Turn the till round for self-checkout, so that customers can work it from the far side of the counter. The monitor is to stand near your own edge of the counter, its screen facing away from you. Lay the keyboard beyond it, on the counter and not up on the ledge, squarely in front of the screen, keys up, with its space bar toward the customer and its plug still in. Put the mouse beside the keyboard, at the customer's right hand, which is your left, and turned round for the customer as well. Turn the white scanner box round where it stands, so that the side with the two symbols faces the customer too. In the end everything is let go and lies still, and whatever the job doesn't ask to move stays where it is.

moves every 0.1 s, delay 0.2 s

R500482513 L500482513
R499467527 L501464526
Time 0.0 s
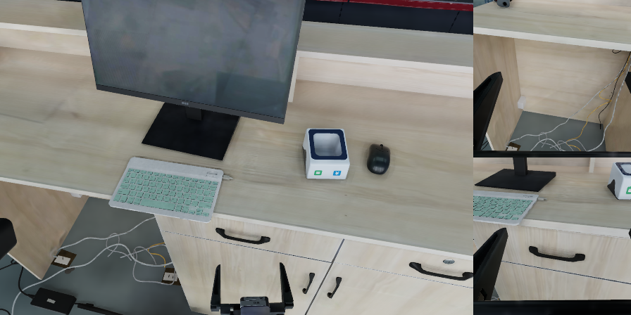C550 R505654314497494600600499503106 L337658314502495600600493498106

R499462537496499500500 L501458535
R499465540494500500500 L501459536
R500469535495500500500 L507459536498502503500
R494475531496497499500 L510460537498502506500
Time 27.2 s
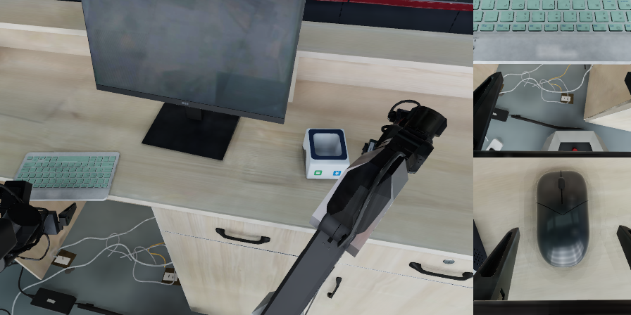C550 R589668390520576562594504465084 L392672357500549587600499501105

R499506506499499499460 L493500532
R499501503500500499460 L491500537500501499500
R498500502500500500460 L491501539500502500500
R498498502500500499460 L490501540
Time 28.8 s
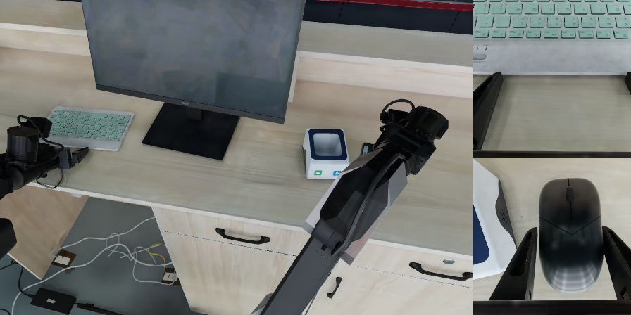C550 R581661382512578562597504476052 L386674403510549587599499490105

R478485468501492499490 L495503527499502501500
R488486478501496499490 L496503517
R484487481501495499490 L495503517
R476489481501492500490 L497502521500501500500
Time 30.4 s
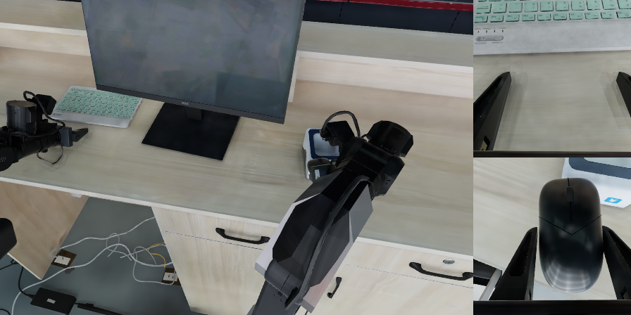C550 R544652365485577562598503521053 L384671419518550585598499480091

R459500505500487500490 L507499488500512500500
R473499503501491500490 L503499492500507500500
R474500503501492500490 L501494494501507500500
R469501505501490499490 L504495491501510500500
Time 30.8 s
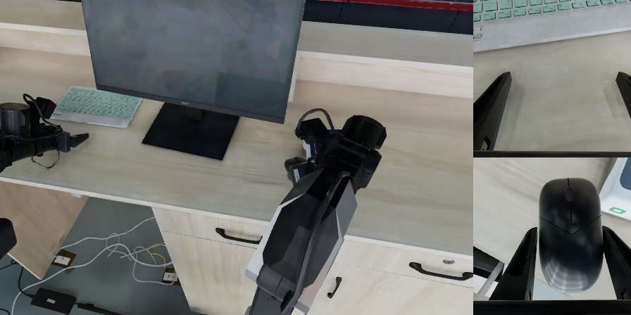C550 R532653366476577559594504533053 L387670414529550582594499467090

R460501505501487499490 L505496489501512500500
R474500503501492500490 L502497494501507500500
R474500503500492500490 L501497494501507499500
R468501504500490500490 L504496491501510499500
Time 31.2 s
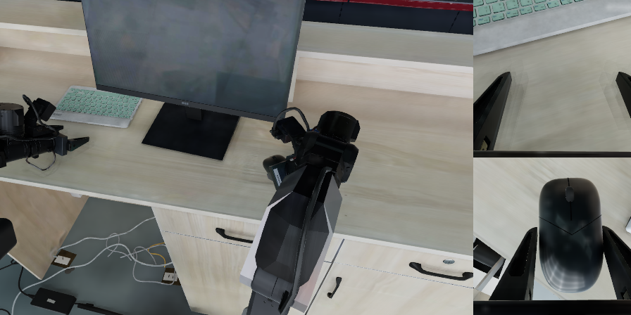C550 R521654368469577556589503545053 L390669411540549578589499455090

R460502505500487500490 L505495489501511500500
R474502503500491500490 L502496494501507500500
R474503503500491500490 L502496493501507500500
R468504505500490501490 L503497491501510500500
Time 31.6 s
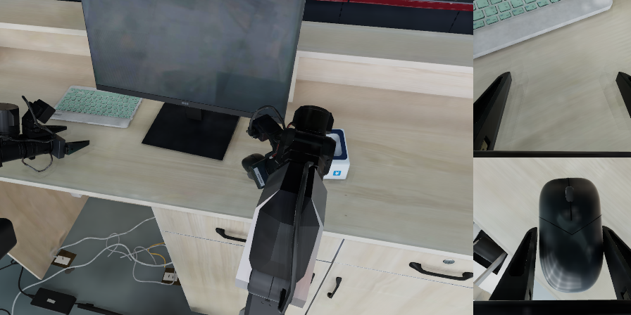C550 R508654369462577551582502557053 L393667407551547572582499443090

R460505505500487501490 L505497489501512499500
R473505503500491500490 L501497494501507499500
R474505503500491500490 L501498493500506500500
R468504504500490500490 L505497490500510500500
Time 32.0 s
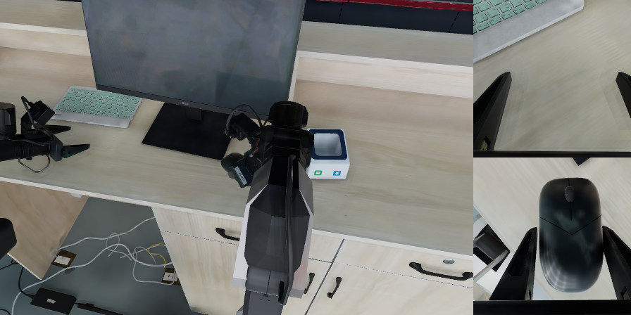C550 R498655370456576547575502566053 L396666404559546566574499433090

R460505505499487500490 L506496489501512500500
R473504504499491500490 L502496495501507500500
R474504504499492500490 L502496495501507499500
R468504504500490501490 L505495492501510499500
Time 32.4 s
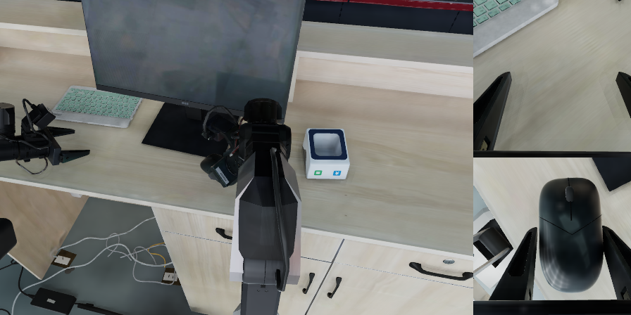C550 R486656371451577541566502575053 L398666400567547557565499424090

R460505504500487501490 L505495490501511499500
R474504503499491500490 L502496494501507500500
R474504504499491500490 L502497494501507500500
R469505504500489500490 L504496492501510499500
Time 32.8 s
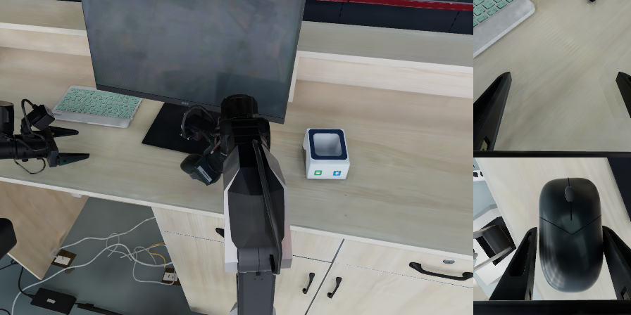C550 R475657373446577534556503583053 L401665397575546549555499416090

R460506504500487500490 L506495491501512499500
R473506502499491500490 L502497496500507499500
R474506503499491500490 L503497495500506499500
R469505504499490500490 L504497492500509499500
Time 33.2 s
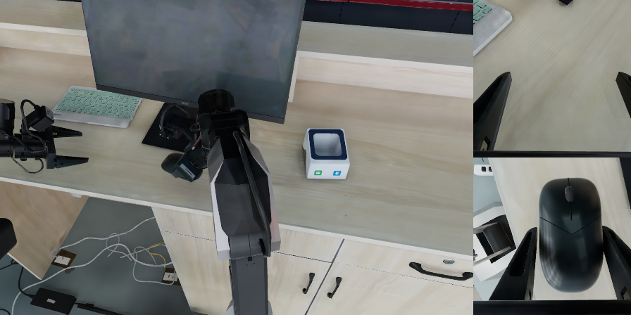C550 R464658374442577527544502590053 L403663393581545539543500410090

R460505505500487500490 L506496489501512499500
R473507502499491500490 L504497495501507500500
R474508503498492500490 L504498495500507500500
R469506503499490500490 L506497491501511499500
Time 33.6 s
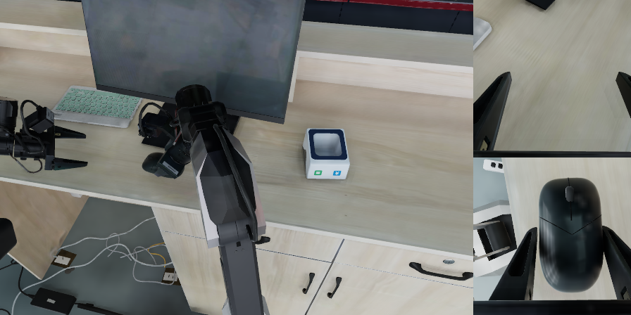C550 R453659375439576520532502595053 L405662390585544528532500405090

R462505505500487500490 L507496490500512499500
R473508502498491499490 L504497494500507499500
R481516503498494500490 L505497495501507499500
R484519502499495500490 L506497492501509499500
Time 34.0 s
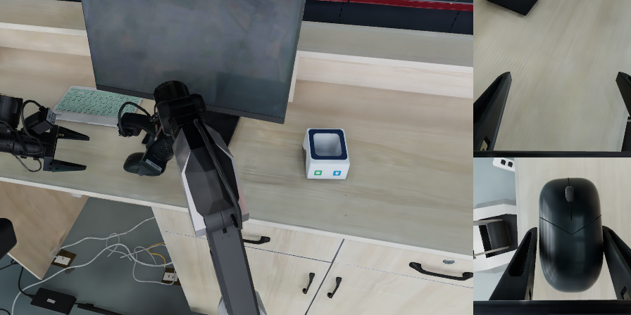C550 R442660377437576512520502598053 L407662387588544518520499402090

R485517502500495500490 L507497492500509499500
R486515501499495500490 L506497493500507499500
R489512502499496500490 L504497495500506499500
R494511501 L504497494501506499500
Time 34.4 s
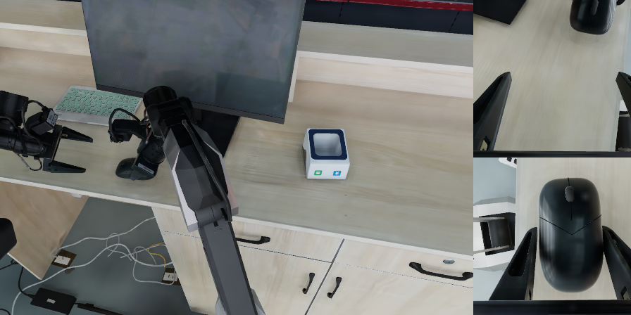C550 R436665377436577507513503599053 L409661384590543508509499400090

R498510500 L505498495501507499500
R500509500 L505498494500507500500
R500508500 L505498494500507500500
R500508500 L505497494500507499500
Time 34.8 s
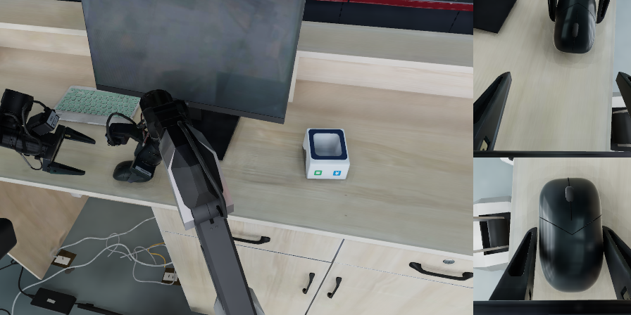C550 R434669378436577505511503599053 L411660382590543501501500400090

R500506500 L505497495500506499500
R500503500 L503498498500503499500
L501498499
L500498500
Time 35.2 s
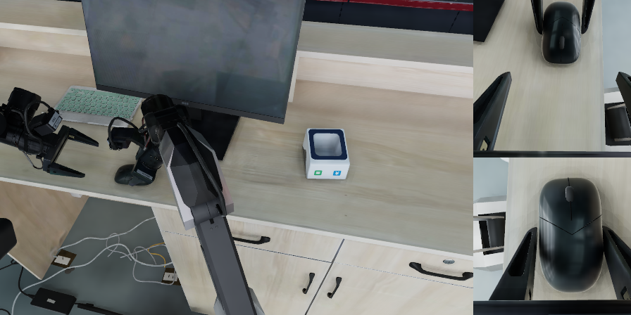C550 R434672378436577504511503599053 L412660380590543493493499400090

hold
R500499500501500500533
R500499500501500500533
R500499499500500500528
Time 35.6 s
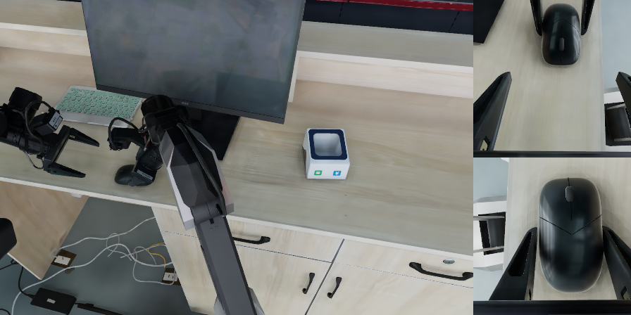C550 R434672378436577505511503599054 L412660380590542493493499400090

R500500499500500500508
hold
hold
hold
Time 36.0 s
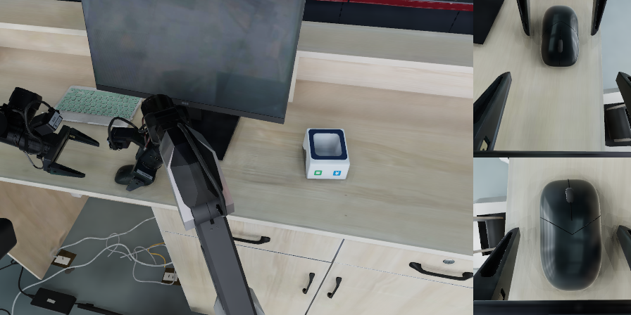C550 R434672378436577505511503599084 L413660379590542493492499400090

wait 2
R508491500 L513507498
R516482499 L527514497
R517479500 L530516493
R519476503 L530518492
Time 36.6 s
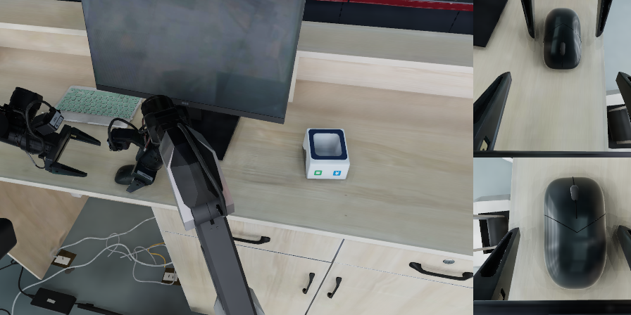C550 R435671377437577504510503599084 L415660380591541493493500400090

R520476501 L531519495
R518480501 L528517496
R511488502 L527516494
R505496502 L525514496
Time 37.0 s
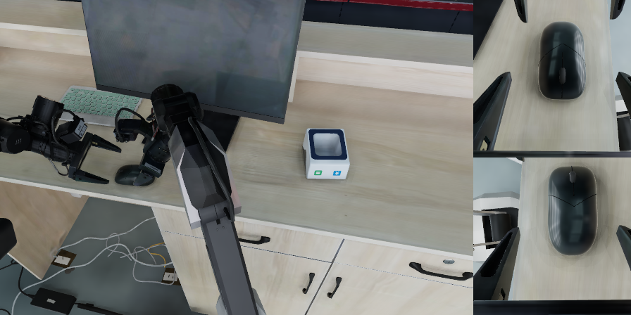C550 R441663376436577504510503600084 L427665378591541493492500400090

R502500501 L523513496
R502500502 L520513496
R502500502 L511508498500500500460
R502500502 L505504499500500500460
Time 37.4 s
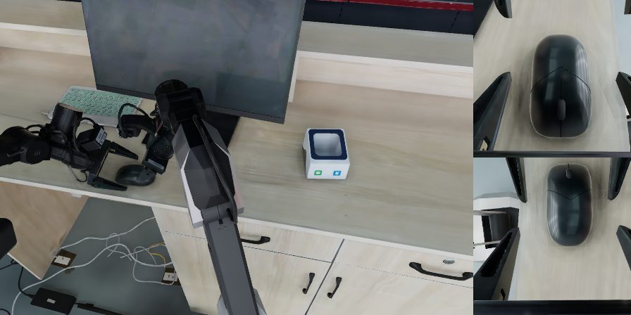C550 R442661376436577505510502599084 L436670377591541492491500400090

R502502501 L501502501500500501460
R501502500 L500502500500500501460
L501500500500499500460
L500500500500499500460
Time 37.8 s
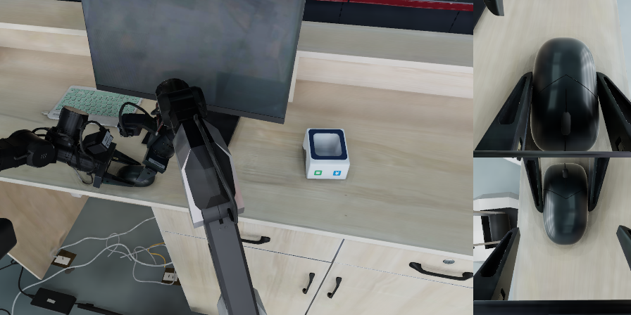C550 R443660377436577505510502599084 L438671377591541492491500400053

L500502500499500501460
hold
hold
hold
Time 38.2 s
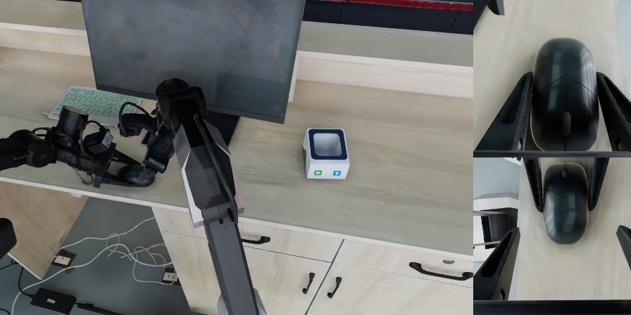C550 R443660377436577505510502599084 L438671377591541492492500400053

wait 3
R504496502500505504500 L496485502501498500490
R508491503501509507500 L492471504501497500490
R511488503502510508500 L490463505501497499490
R508487505504511507500 L481471512502493498490
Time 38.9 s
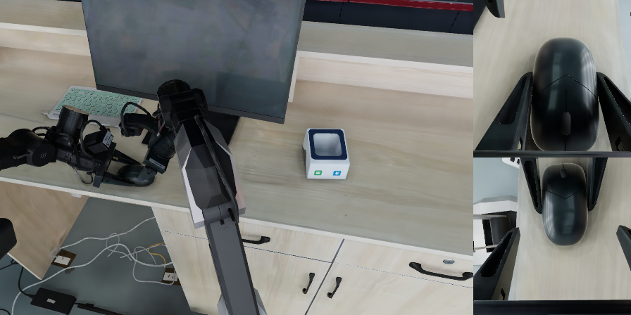C550 R444661378433574507516504599084 L437670376590543493493498400053

R506491507503512506500 L469486519501488499490
R505494508503511506500 L461498521499486500490
R505495509504511506500 L460501520499486500490
R505496509504512506500 L462499519500487500490
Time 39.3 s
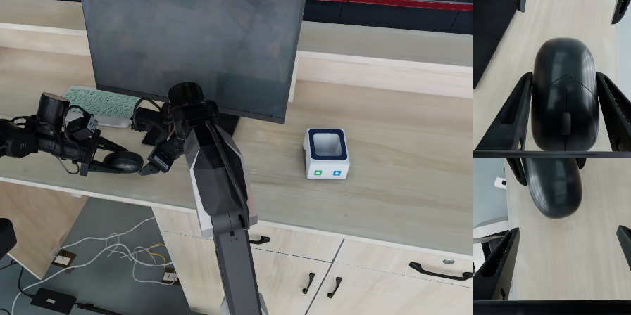C550 R446658380429568519529504596084 L430662380591542502502500400053

R505496509504512505500 L462498519501487500490
R503496505503507503500 L475497513500492499490
R503496505503507503500 L475498512500492499490
R504496508503510504500 L470499516500489500490
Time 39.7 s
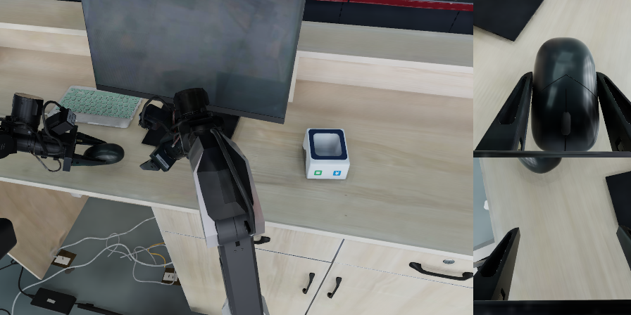C550 R447658384428562532543503590084 L417662387589542517519499402053

R505497509504512505500 L463499518500487500490
R504496509504512505500 L460498520501486500490
R504497509504512504500 L461498519501486500490
R503497509505511504500 L462498519500487499490
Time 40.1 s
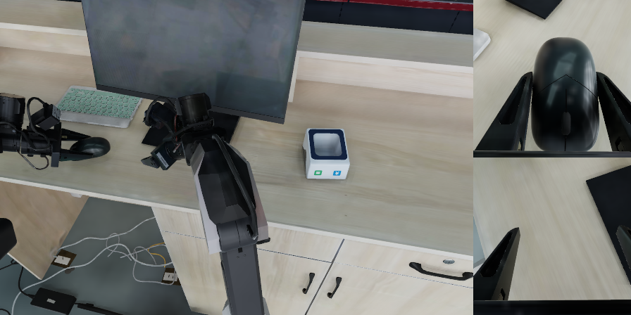C550 R449658388430556544555504583084 L407662393586542529532499405053

R501497504504506503500 L475498512500492499490
R501497504503507503500 L474499513500491500490
R502497507504510503500 L469499515500489500490
R501497508505511504500 L463498518501487499490
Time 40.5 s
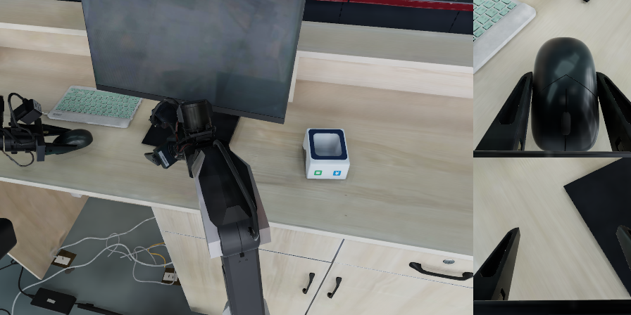C550 R451657391435551556566503575084 L395663399581542541545499411053

R501498507505511504500 L459498520501486499490
R501498507505511503500 L461498518501487500490
R501498507505511503500 L462498518501487500490
R498498504504506502500 L475497512501491500490
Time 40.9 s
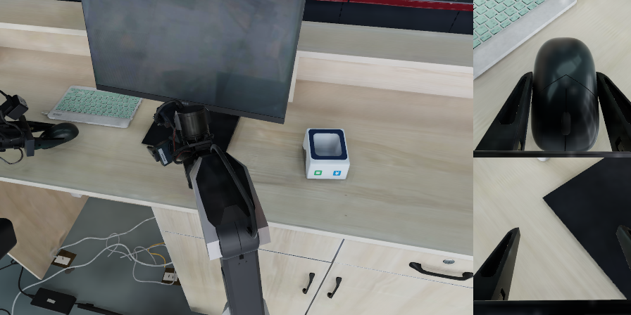C550 R454657395443544569578502563084 L383663405573542553559499419053

R498499504503506502500 L475498513500491500490
R501499507504509503500 L470498516500489499490
R501501508505510503500 L464499520500487499490
R501503508505511502500 L462498524501486500490
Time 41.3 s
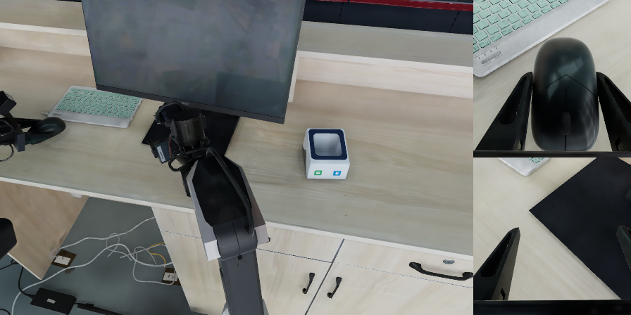C550 R455655398451538578585502552084 L373663410566543562569499428053

R500503508505511502500 L465498526501486500490
R499503508505511502500 L467498527501486500490
R499503508504511502500 L469498529501486500490
R499504508504511501500 L471498530501486500490
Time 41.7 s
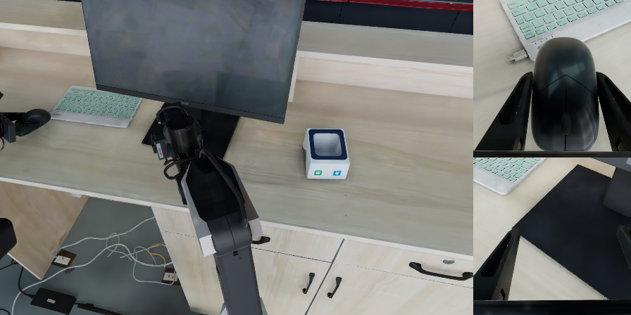C550 R457655402464530588593501537084 L360663419553543573581499442053

R499503508505510501500 L472498530501487500490
R499503509505510501500 L474499532501487500490
R500504509505511501500 L474498533501486500490
R499504509505511501500 L476498534501487500490
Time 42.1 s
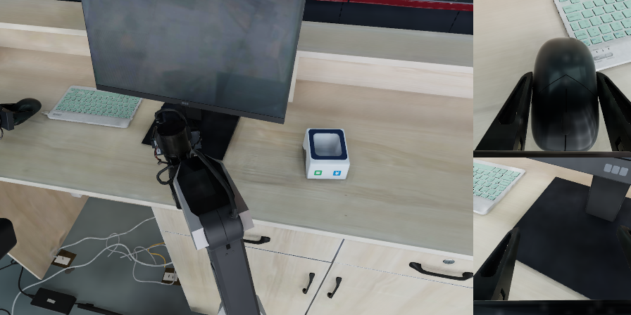C550 R459655406479522595598501521084 L350663430538543582591499458053

R499504509505511500500 L477503532501487499490
R499502509505510500500 L479507529502489499490
R498502508505509500500 L482511524501491500490
R497502506504506500500 L486508517500493500490
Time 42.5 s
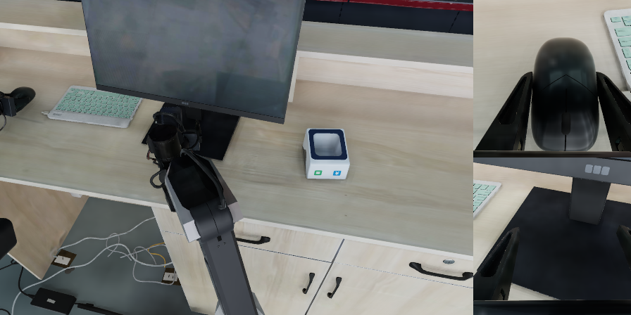C550 R461656409495516599600500505084 L343664443523542588597500474053

R497503506504507500500 L491509508500496500490
R499502507504508500500 L494508503
R498501507504507500500 L495508502
R498502506503506499500 L495510501
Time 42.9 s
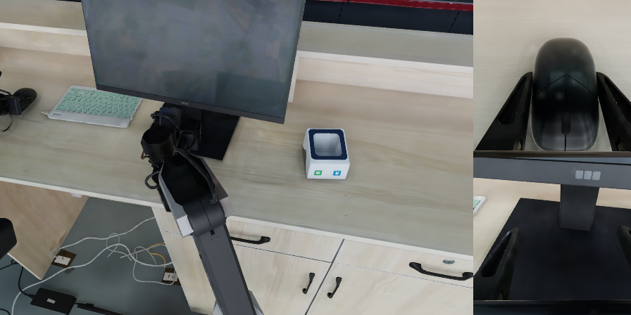C550 R463656412507510599600501492084 L339669448517543589598500481053

R497502504502504499500 L495507500
R497501505503505499500 L495503500
R499500506504507499500 L495502499
R499501507504508499500 L495502499
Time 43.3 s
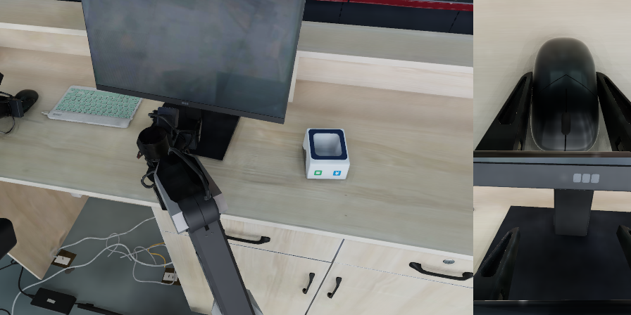C550 R464656414516506598599500484084 L339672449517542589598500481053

R499503507504508499500 L495502499
R497503504503505500500 L496502499
R496503502 L496502500
R496501500 L497501500
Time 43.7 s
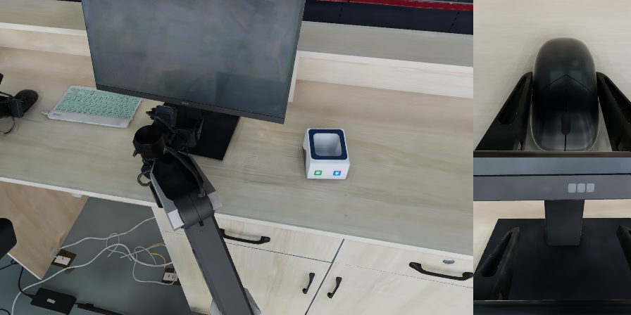C550 R465656416527500596596500473084 L339672449517542589598500481053

R496499499
R497499499
R497499499
R497499500
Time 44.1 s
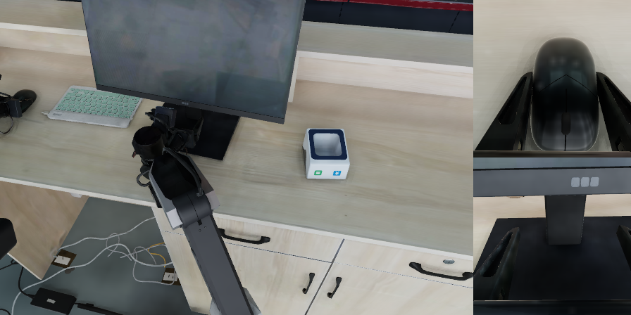C550 R465656417528500596596500472084 L338672449516542589598500482053

hold
hold
hold
hold
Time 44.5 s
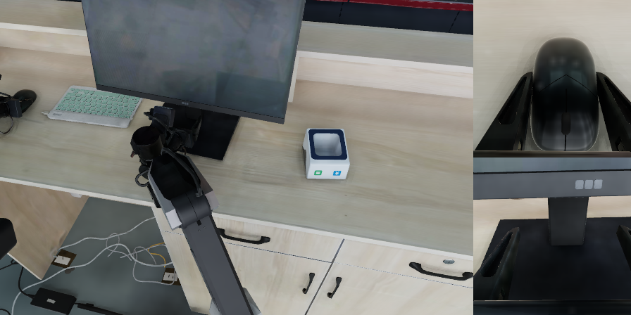C550 R464656417528499596596501472084 L338672449516542589598500482053

R505498512
R509496523
R512495526499501500500
R512499517
R508500514
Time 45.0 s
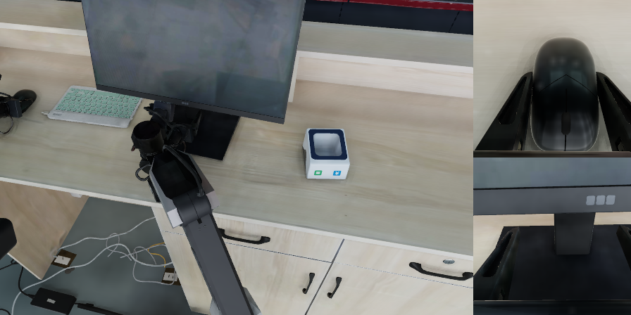C550 R464654421527499596596501473084 L338672449516542589598500482053

R506501514
R507502515
R508503513
R506503510
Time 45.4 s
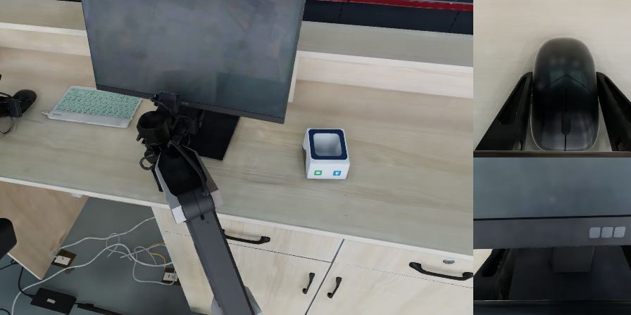C550 R466654427528500596596501472084 L338672449516542589598500482053

R506502509
R505501509
R506501509
R506501508
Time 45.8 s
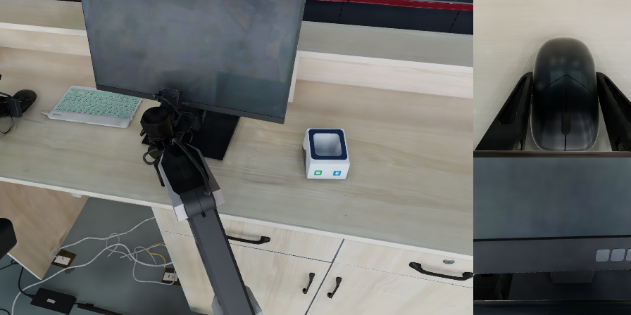C550 R467654430528500596596501472084 L338672449516542589598500482053

R505502505500501500460
R504501503500501500460
R503501502500500500460
R502500501500500500460
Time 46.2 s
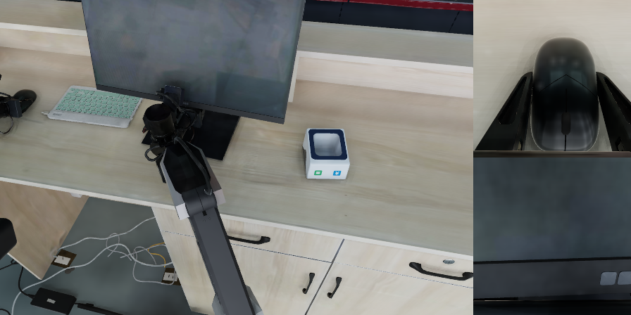C550 R468654432528500596596501472062 L338672449516542589598500482053

R500500501500499500460
R499500501500499500460
R499500501500499500460
hold
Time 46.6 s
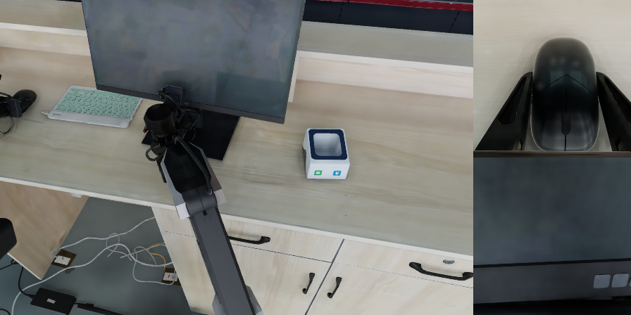C550 R469654432530500595595501470046 L338672449516542589598500482053

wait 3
R499488500503499501490 L500500500500500500529
R499475500507499503490 L500500500500500500529
R500465499510499504490 L500500500500500500524
R501454497513499506490 L500500500500500500506
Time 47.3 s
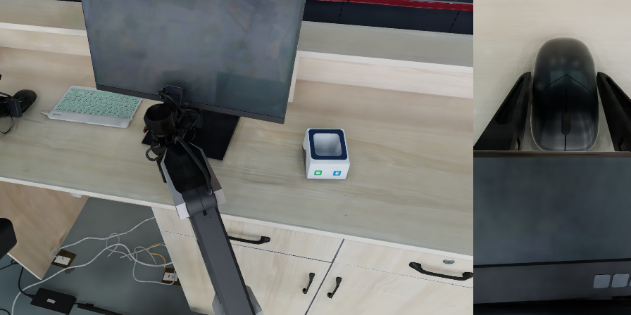C550 R469654432530500595595501470046 L338672449516542589598500482065

R501444496516499507490 L499493490
R502435494518499508490 L496487479
R503428493520499509490 L495480473
R503429493520499509490 L494484483
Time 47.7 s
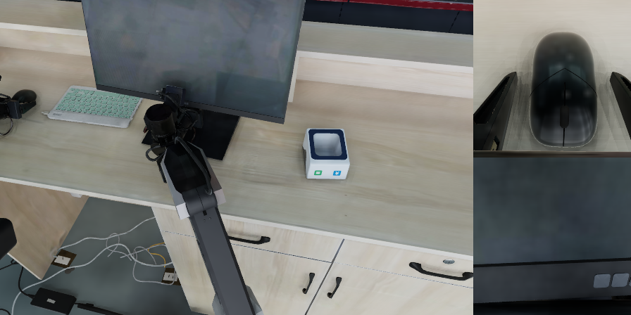C550 R469654432530499596596500470046 L338672446516543589598499482080

R503422491522499510490 L494487482
R504422491521499510490 L497495488
R504423491521499510490 L497499493
R504423491521500510490 L498500499
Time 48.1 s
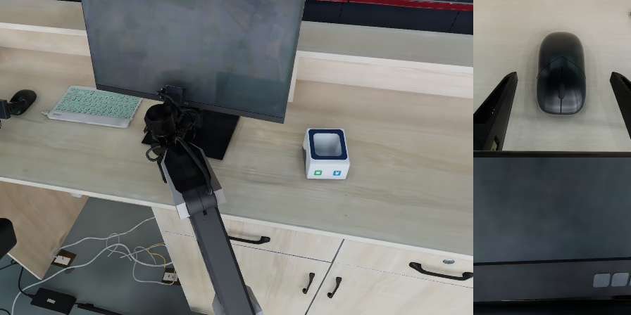C550 R469654432529499596596500471046 L336665440516541590599500483080

R503423491521500510490
R504423491521500510490
R505423491521500510490
R505423490521500510490
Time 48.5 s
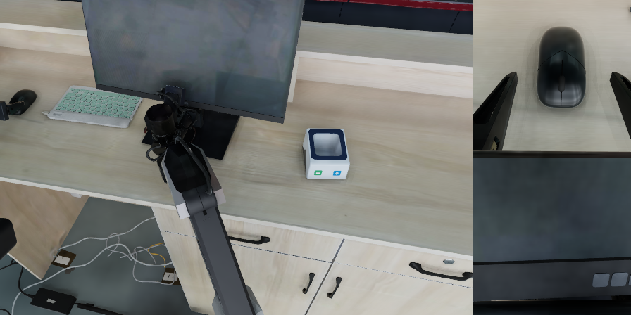C550 R469654433529499596596500471046 L336665439515542590599500483080

R505427490520500510490
R505428490519500510490
R506428490519500509490
R500500500500500500490
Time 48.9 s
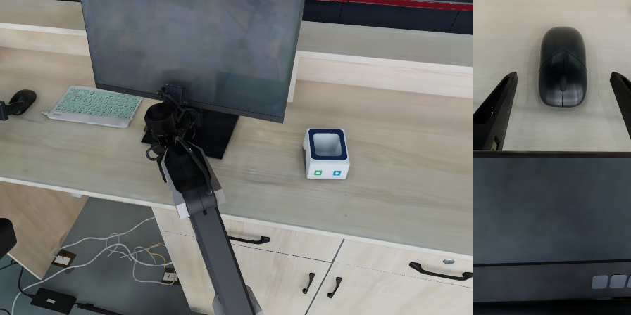C550 R469653433528498596596501472046 L336665439515542590599499483080

R500500500
R500499500
R502496500503501502490
R502495500503501502490
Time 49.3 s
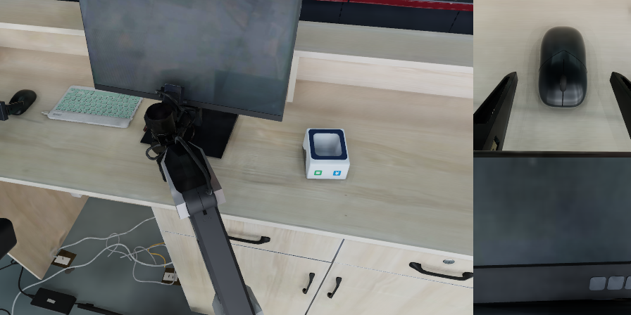C550 R468654433527498596596500473046 L336665439515542590599500483080

R502495499502501502490
R501495499
R501492499 L503498496501502500500
R502489499500500502490 L507497491502505500500
R502478498503500503490 L508495489502506499500
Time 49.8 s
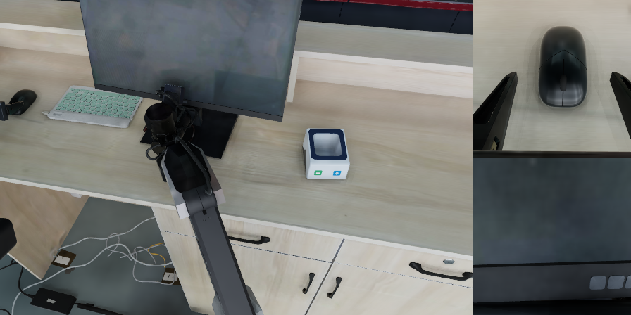C550 R468654434527498596596500473046 L336665438516542589598499483080

R503467496508501504490 L508493488502505499500
R503460495510501504490 L508493489502505500500
R503453494512500505490 L509494489502506500500
R504448493514500506490 L509495489502506499500
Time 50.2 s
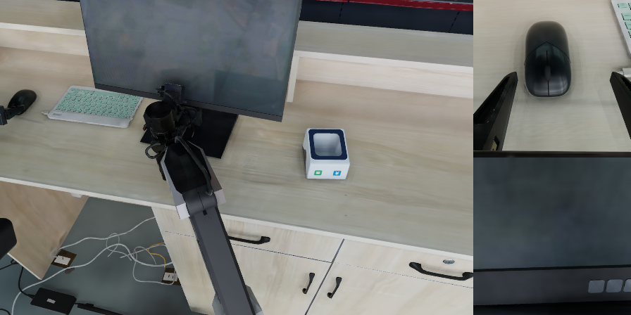C550 R468654434527500596596501473046 L339664434523540589597499475080

R505442492515501507490 L508495488502506499500
R505438491516501507490 L508495488502506500500
R505434491516500506490 L507494489502505500500
R505429491517500506490 L508494489502505499500
